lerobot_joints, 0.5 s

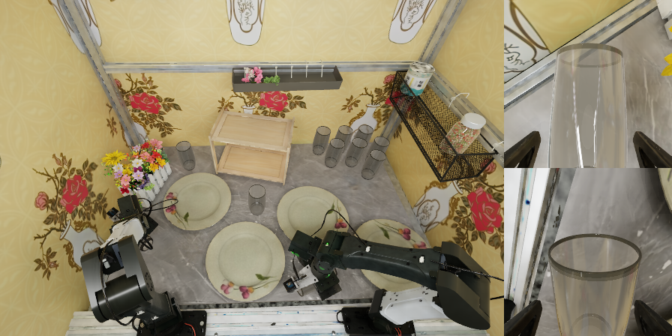R joints 58 79 45 -57 0 -56, 111 -133 46, 0 -1 -100, 92 40 0, 90. L joints 25 86 42 -21 -15 -28, 270 480 41, 26 41 -87, 84 -55 -1, 90. Camera -125 61 887, 64 0 -77, -2 -100 -1
{"right_j1.pos": 58.4, "right_j2.pos": 78.6, "right_j3.pos": 45.3, "right_j4.pos": -56.7, "right_j5.pos": 0.5, "right_j6.pos": -55.9, "right_grip.pos": 99, "left_j1.pos": 24.7, "left_j2.pos": 85.8, "left_j3.pos": 42.0, "left_j4.pos": -21.4, "left_j5.pos": -14.6, "left_j6.pos": -28.5, "left_grip.pos": 99}

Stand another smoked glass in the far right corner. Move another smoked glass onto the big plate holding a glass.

{"right_j1.pos": 58.3, "right_j2.pos": 81.1, "right_j3.pos": 43.1, "right_j4.pos": -51.9, "right_j5.pos": 0.8, "right_j6.pos": -55.8, "right_grip.pos": 100, "left_j1.pos": 25.4, "left_j2.pos": 88.7, "left_j3.pos": 41.2, "left_j4.pos": -17.2, "left_j5.pos": -14.2, "left_j6.pos": -27.6, "left_grip.pos": 100}
